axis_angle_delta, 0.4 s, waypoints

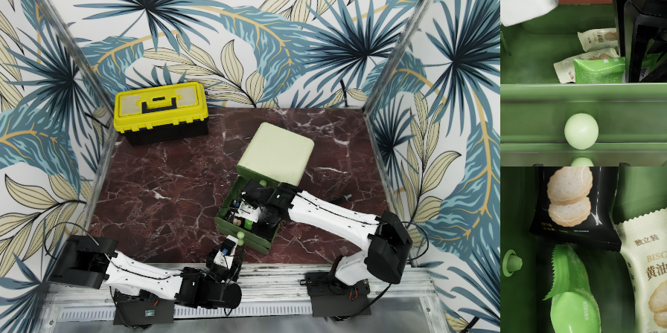R 157 -60 119, 2 18 -98, 92 -39 -5, 10. L 103 22 113, 83 -43 -36, -46 -89 -1, 44. Camera -111 -10 962, 50 -2 -86, -3 -100 1

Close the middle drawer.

right position: -0.7 -1.3 6.3; rotation: 0.86 -0.48 -0.15 3.0; gripper: 0.7
left position: 0.4 -0.2 0.0; rotation: 0.74 0.29 0.60 0.1; gripper: 4.3
